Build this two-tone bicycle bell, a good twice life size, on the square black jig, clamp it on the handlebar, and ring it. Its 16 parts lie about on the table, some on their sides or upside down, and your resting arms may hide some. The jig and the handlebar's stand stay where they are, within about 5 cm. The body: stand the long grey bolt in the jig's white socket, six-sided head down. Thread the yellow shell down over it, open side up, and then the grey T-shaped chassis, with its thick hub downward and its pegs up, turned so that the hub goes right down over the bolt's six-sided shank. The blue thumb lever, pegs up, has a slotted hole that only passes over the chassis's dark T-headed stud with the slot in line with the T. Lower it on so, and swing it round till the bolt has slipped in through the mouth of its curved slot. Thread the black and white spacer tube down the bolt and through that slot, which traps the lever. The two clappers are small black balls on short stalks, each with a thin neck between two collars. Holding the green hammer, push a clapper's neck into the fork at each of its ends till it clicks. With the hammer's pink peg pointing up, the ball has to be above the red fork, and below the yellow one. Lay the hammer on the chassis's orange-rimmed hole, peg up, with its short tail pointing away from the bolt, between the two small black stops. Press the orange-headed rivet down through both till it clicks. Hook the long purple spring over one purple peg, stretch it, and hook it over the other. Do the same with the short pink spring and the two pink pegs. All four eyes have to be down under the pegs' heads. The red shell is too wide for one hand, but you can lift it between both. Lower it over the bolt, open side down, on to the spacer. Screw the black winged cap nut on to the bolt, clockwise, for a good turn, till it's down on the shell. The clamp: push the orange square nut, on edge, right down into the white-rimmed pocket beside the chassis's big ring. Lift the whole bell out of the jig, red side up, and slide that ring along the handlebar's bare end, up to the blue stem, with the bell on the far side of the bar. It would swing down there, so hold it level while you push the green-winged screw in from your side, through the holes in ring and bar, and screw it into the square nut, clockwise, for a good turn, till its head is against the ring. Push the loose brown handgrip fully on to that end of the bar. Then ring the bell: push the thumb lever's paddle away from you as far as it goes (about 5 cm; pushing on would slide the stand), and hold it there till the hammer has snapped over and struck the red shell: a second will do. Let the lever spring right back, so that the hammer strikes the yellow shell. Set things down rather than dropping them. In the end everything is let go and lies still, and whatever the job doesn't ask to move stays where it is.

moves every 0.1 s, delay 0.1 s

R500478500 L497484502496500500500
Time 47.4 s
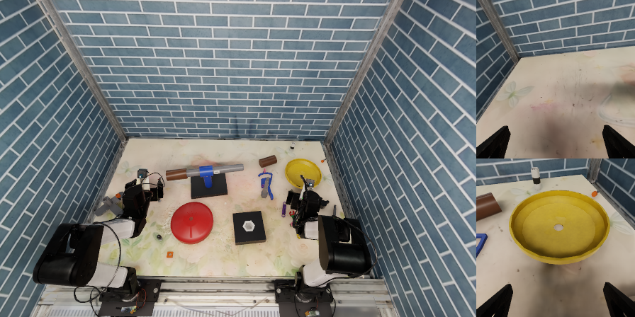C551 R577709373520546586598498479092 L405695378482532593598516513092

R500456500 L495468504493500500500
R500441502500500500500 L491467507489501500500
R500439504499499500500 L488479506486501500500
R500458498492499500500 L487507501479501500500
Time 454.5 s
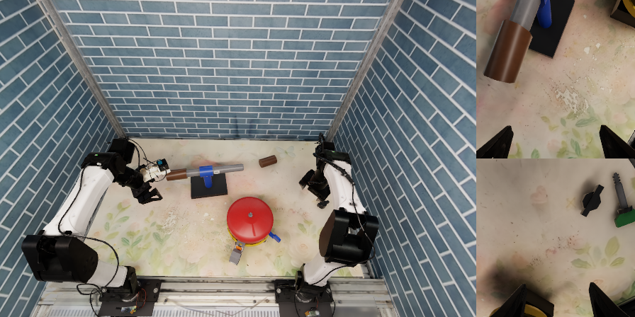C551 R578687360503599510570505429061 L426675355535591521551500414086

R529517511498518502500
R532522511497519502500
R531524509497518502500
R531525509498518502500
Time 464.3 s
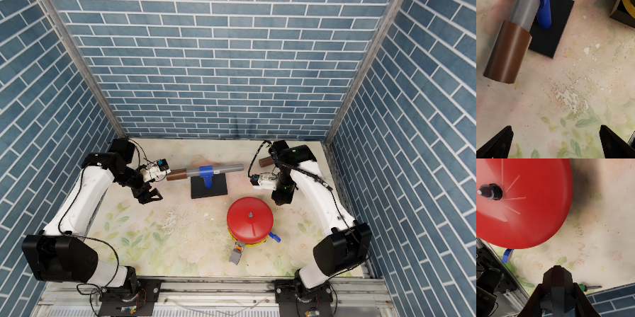C551 R540672344499600502525499597029 L427675355535591521551500414086

R478499492499469499490
R478499492499469499490
R479501492499469499490
R479502492498469499490
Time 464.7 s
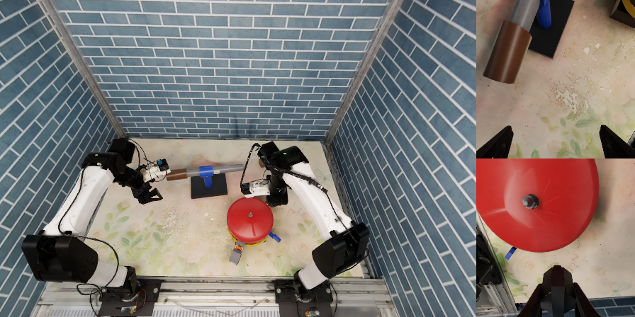C551 R533671342499600503497497600029 L427675355535591521551500414086

R478504492498469499490
R477505493498469499490
R477508493497469499490
R476510494497469498490
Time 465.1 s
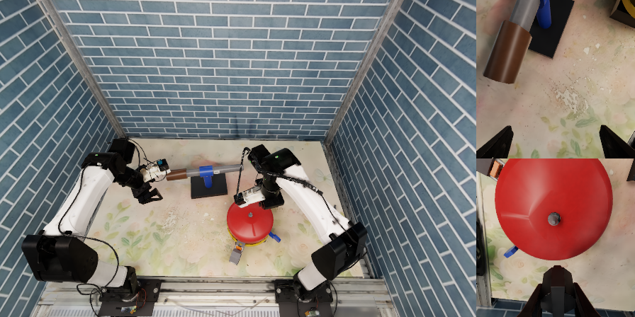C551 R526670339498600503468497595029 L427675355535591521551500414086

R477513496497470498490
R478514497497473498490
R481514499498477499490
R486512500498484499490
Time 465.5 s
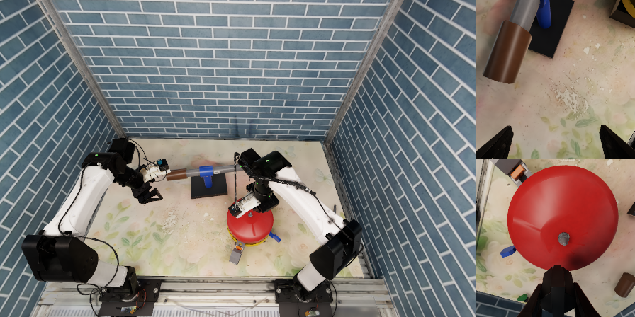C551 R522671337499600502447497585029 L427675355535591521551500414086

R488513500498486499490
R488514499497487498490
R487515499497486498490
R487516498496486498490
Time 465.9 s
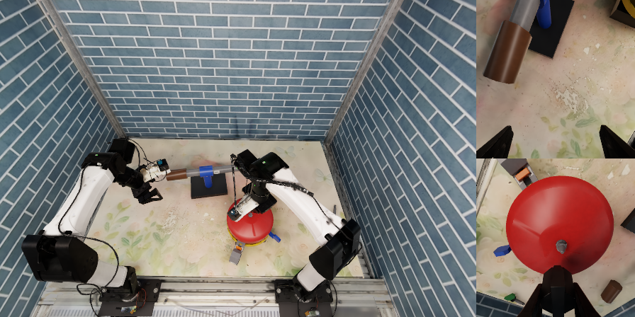C551 R519672336498600503436496577029 L427675355535591521551500414086

R487516498497486498490
R489515499497489498490
R492515499496492498490
R495515499496494498490
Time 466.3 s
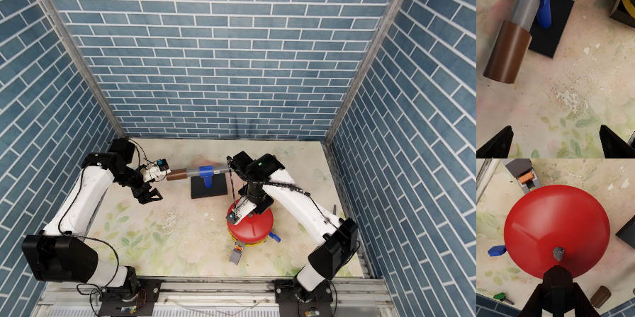C551 R516672336497600504430496571029 L427675355535591521551500414086

R495514499496496497490
R496514499496496498490
R496514499496497498490
R496512499496497498490
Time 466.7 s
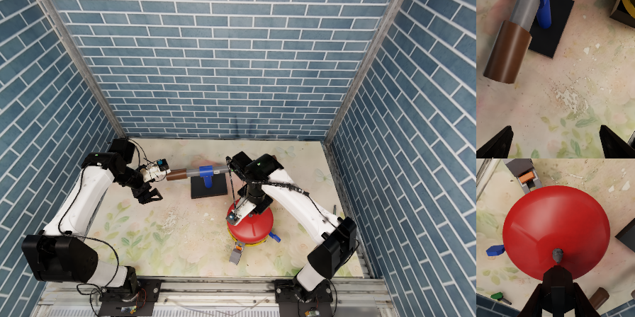C551 R516673336498600503429497570029 L427675355535591521551500414086

R497507499497498499490
R497503499
R499500498
R499499498
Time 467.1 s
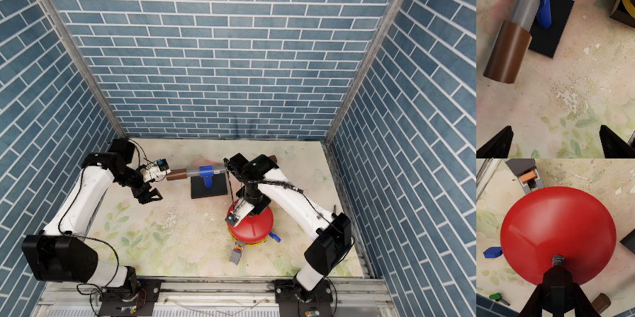C551 R516676336500600500427500568030 L427675355535591521551500414086

R499499498
hold
hold
hold
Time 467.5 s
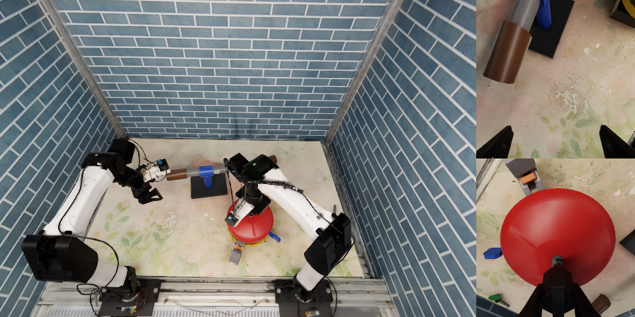C551 R515676336500600500427500568030 L427675355535591521551500414086

hold
R500501499
R499503498501500499490
R499505498
R499506500
R500506502
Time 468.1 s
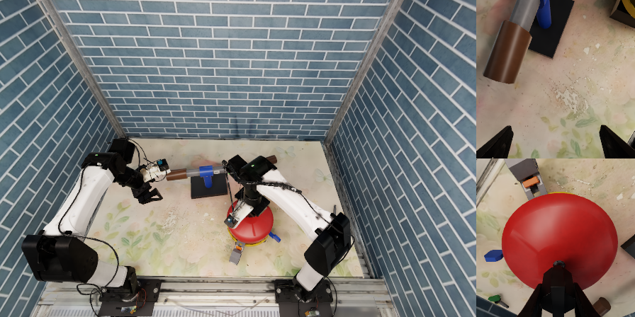C551 R515677335500600499426501567030 L427675355535591521551500414086

R501507503
R501505503
R500500500500500500490
R500500500
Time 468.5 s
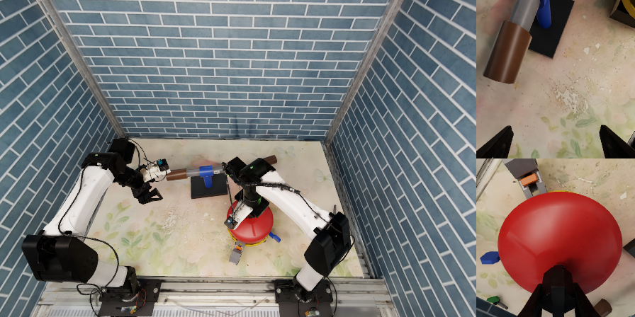C551 R515679335501600499426501567030 L427675355535591521551500414086

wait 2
R500499500500521500490
R500501500500542500490
R500503500500559501490
R500504500499569501490
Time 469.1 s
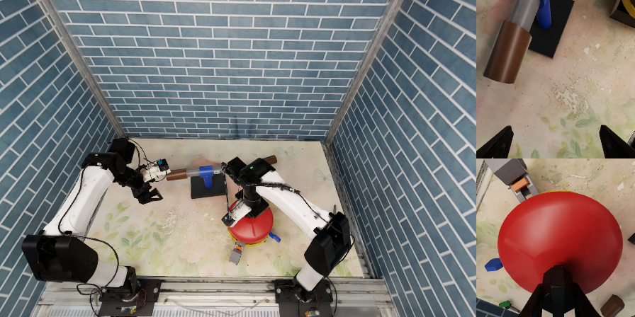C551 R515679335501600499441501580030 L427675355535591521551500414086

R500506500499573501490
R500506500499576501490
R500506500499577501490
R500505500499578501490
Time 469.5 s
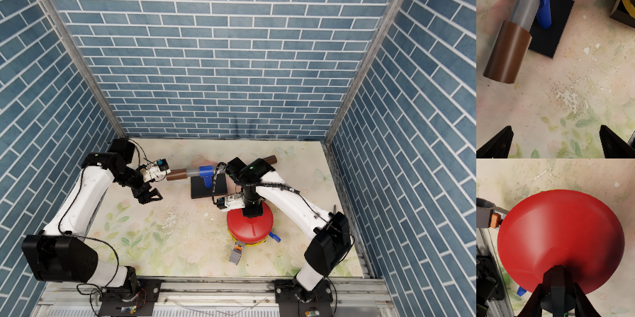C551 R515680336500600500503500600030 L427675355535591521551500414086

R500505499498578501490
R500505499498579502490
R500505499498579502490
R500505499498578502490
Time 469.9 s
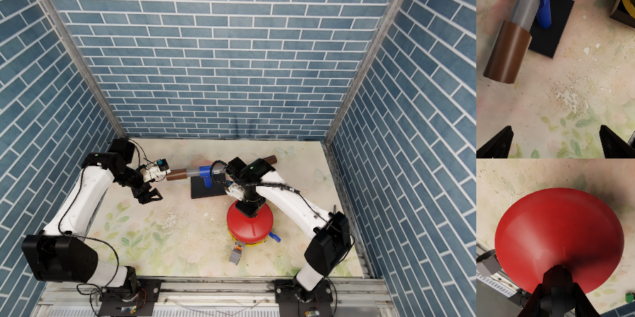C551 R515680336501600501568499573030 L427675355535591521551500414086

R499503499499578502490
R499504499499578502490
R500504499499579503490
R500503499500579503490
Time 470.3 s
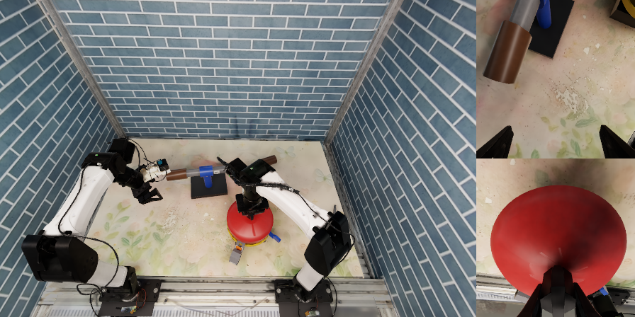C551 R515682336501600500600499509030 L427675355535591521551500414086

R500503499500579503490
R500503499499578502490
R500503499499578502490
R500503499499578502490
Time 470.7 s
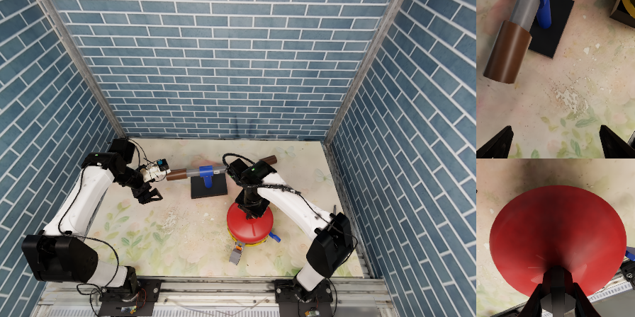C551 R515682336500600501580500440030 L427675355535591521551500414086

R500502499499557501490
R501502499499536501490
R501503499500520501490
R500504499500511501490
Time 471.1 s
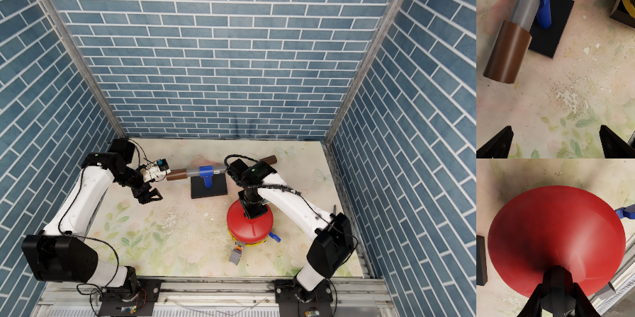C551 R515682336500600501540501409030 L427675355535591521551500414086

R500500500500500500490
R500500500500500500490
hold
hold
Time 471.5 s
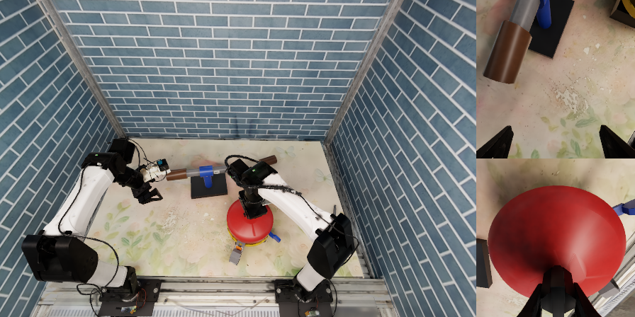C551 R515682336500600501537501407030 L427675355535591521551500414086

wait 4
R500500500500501500540
R500500500500501500540
R500500500500500500538
R502500502501500499508
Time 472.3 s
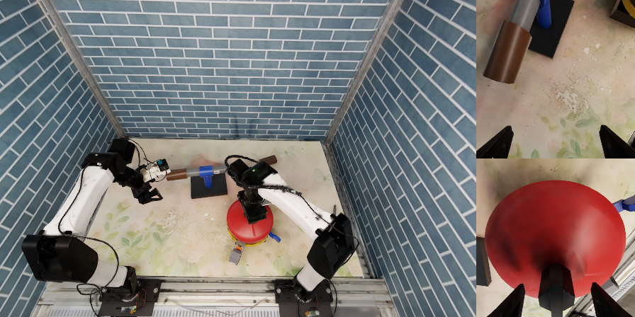C551 R515682335498600500537501407069 L427675355535591521551500414086

R502500502
R502500502
R502500502
R502500502
R502502503501498498500
R502503504500495497500
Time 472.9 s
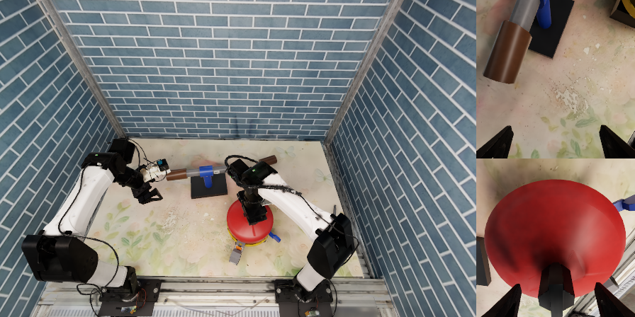C551 R515682335498600500537501407074 L427675355535591521551500414086

R502503503501473497500
R501502503501451497500
R501500502501434498500
R501500502501425499500
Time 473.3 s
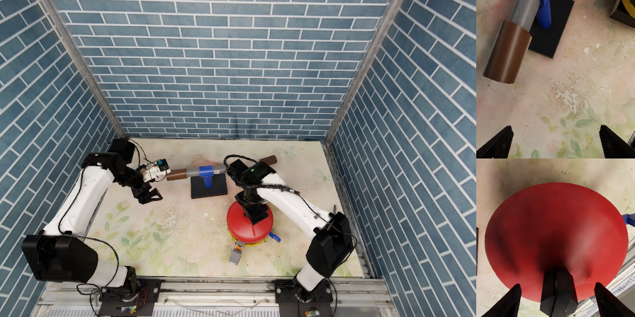C551 R515683336500600500559500419074 L427675355535591521551500414086

R501499502501421499500
R500499502501419499500
R500499502501418499500
R500499502501418499500
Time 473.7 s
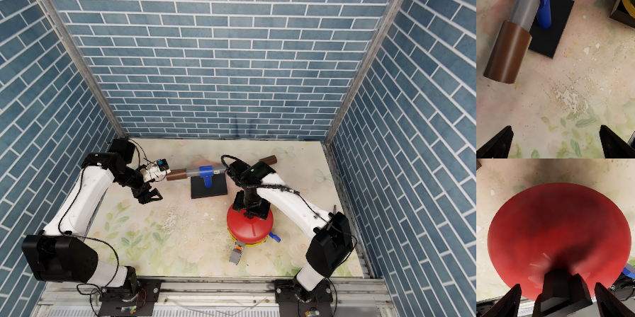C551 R515683336500600500598500480074 L427675355535591521551500414086

R500499502501417500500
R499499503501417500500
R499499503501417500500
R499499503501417500500
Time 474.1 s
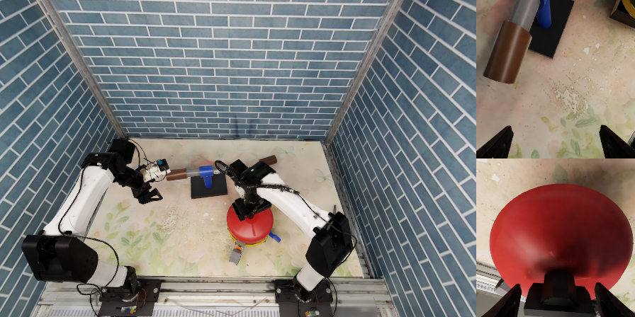C551 R515683336499600500584500555074 L427675355535591521551500414086

R498499502500417500500
R498499502500417500500
R498499502500417501500
R497498502500417501500
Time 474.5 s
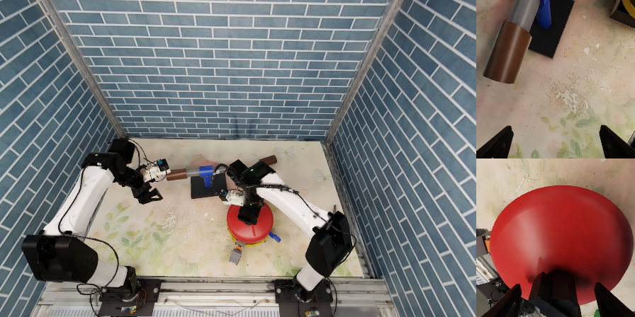C551 R515684336500600500521500598074 L427675355535591521551500414086

R497498502500439501500
R497498502500462502500
R497498501500480502500
R496498501500489502500
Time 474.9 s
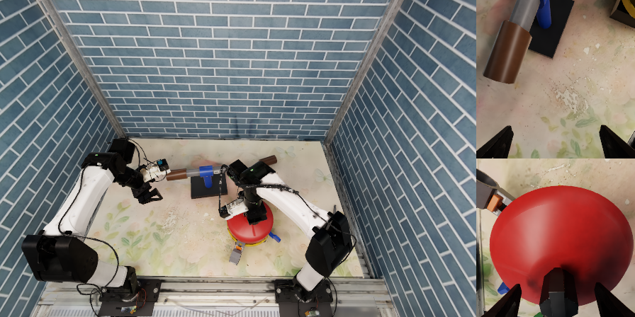C551 R516684336501600499466501594074 L427675355535591521551500414086

R496498501500494502500
R496498501500496502500
R496498501
R497498501
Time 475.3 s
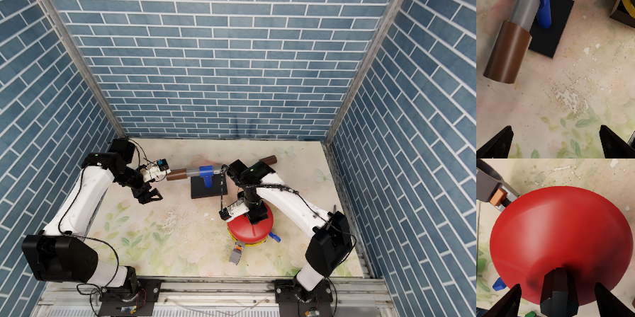C551 R516683336501600499459501591074 L427675355535591521551500414086

R497499501
R497499500
R498500500
hold
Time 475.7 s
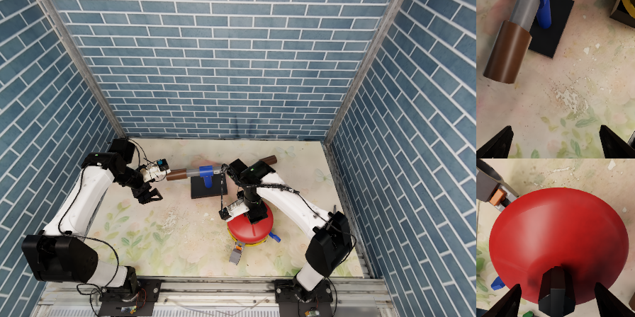C551 R515683336500600500458500591074 L427675355535591521551500414086

hold
hold
hold
hold
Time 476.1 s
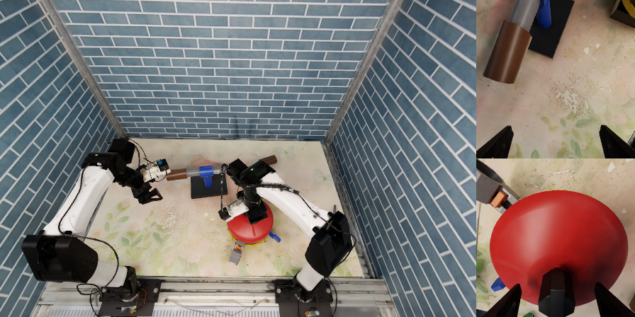C551 R515683336499600499458500591074 L427675355535591521551500414086

hold
R500500500500502500486
R500500499499504500486
R500500499499505500478
R500500499499505500486
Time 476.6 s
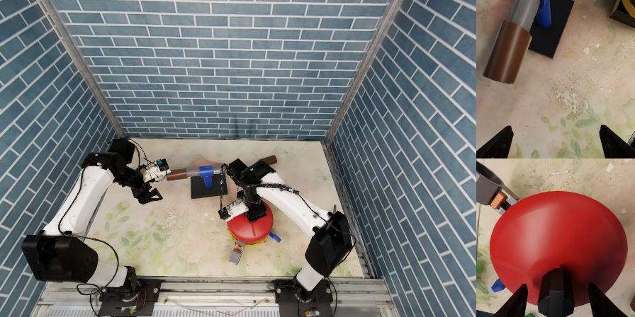C551 R514683336499600499460500591057 L427675355535591521551500414086

R500500499500504500460
R500499499500503500460
R501499499500502500470
R501499500500501500471
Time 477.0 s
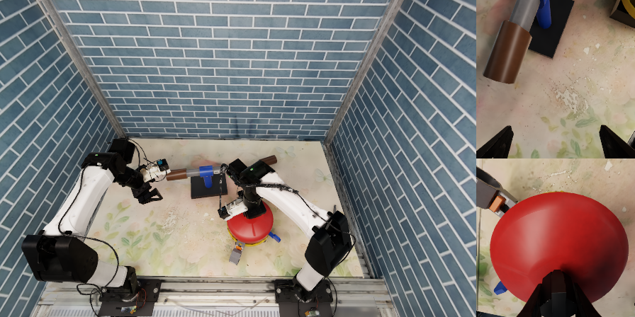C551 R514683336499600499463501593030 L427675355535591521551500414086

R501499499500500500471
R501499499500500500472
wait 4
R500499499500501500490
R500501499500502500490
R501503499500513500490
R501504500500523500490
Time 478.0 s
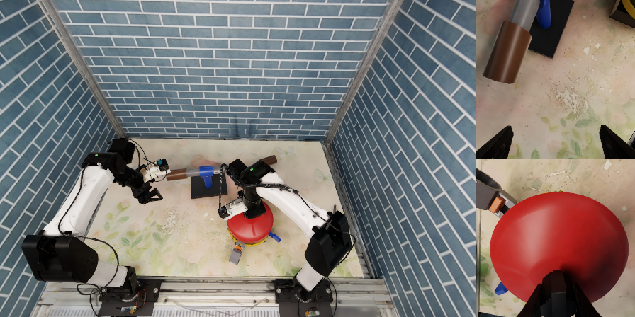C551 R514683336499600499465501594030 L427675355535591521551500414086

R501506500500531500490
R500507499500535500490
R501508499500537500490
R501508499500538500490
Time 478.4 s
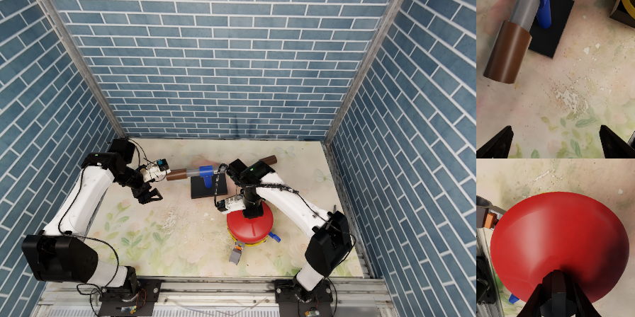C551 R514683336498600500492500600030 L427675355535591521551500414086

R501507499499539500490
R501507499499539500490
R501507499499539500490
R501507499499539500490
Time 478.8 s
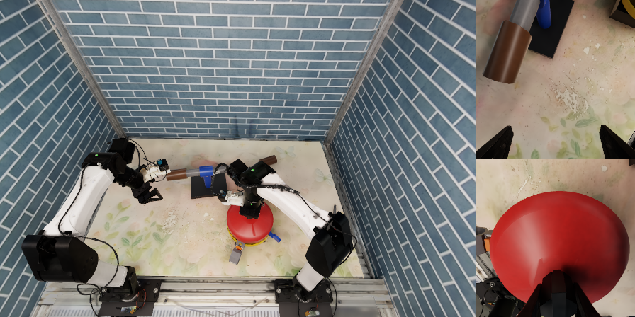C551 R515683336498600501528500596030 L427675355535591521551500414086

R501507499499539500490
R501506499499539500490
R501506499499539500490
R501506498499539500490
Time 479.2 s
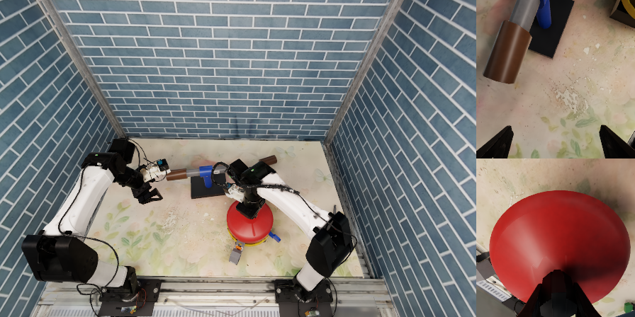C551 R515684337498600501561500579030 L427675355535591521551500414086

R500506498499540500490
R500506498499539500490
R500506498499539500490
R500506498499539500490
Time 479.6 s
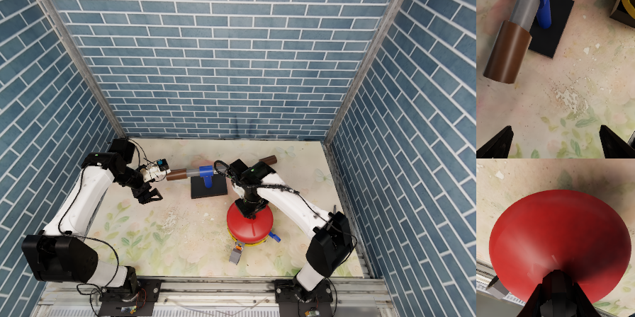C551 R515684337499600502586500551030 L427675355535591521551500414086

R500506498499539500490
R500507498499539500490
R499507498499539500490
R499507498499539500490
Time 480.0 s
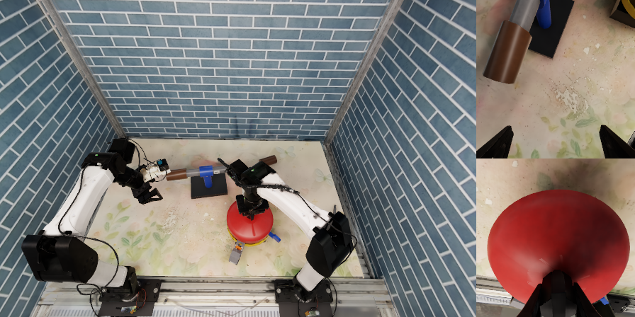C551 R515684337500600502599500512030 L427675355535591521551500414086

R499507498499539500490
R499507498499539501490
R498507498499540501490
R498507498499540501490
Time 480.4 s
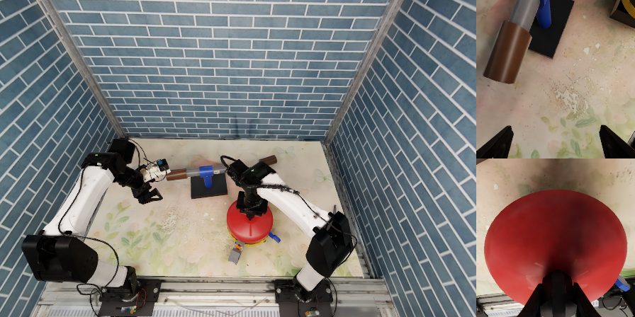C551 R516684337501600502598500480030 L427675355535591521551500414086

R498507498499540501490
R498507498499540501490
R498507498499541501490
R500500500500500500490
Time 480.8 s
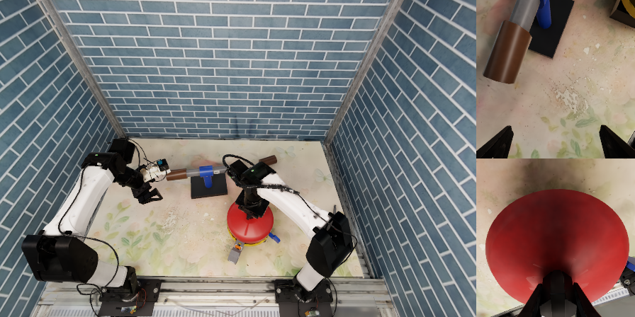C551 R516684337502600502584500446030 L427675355535591521551500414086

R500500500500500500490
hold
hold
hold
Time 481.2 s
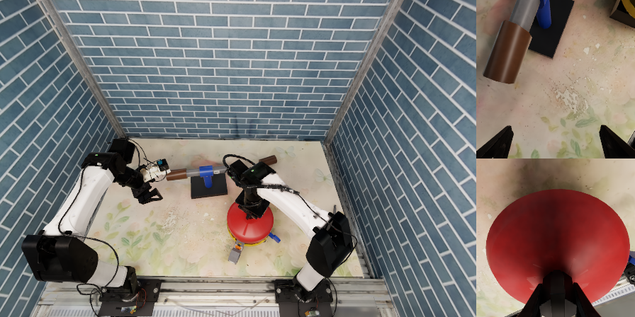C551 R516684337501600502584500445030 L427675355535591521551500414086

R500500500500500500516
R500500500500500500516
R500500500500500500514
hold
R502500502
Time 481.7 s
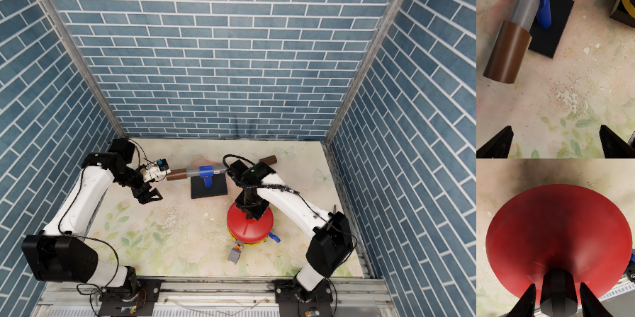C551 R515684336500600501584500445044 L427675355535591521551500414086

R502500502
R502500502
R502500501
hold
R502500501
R501500501
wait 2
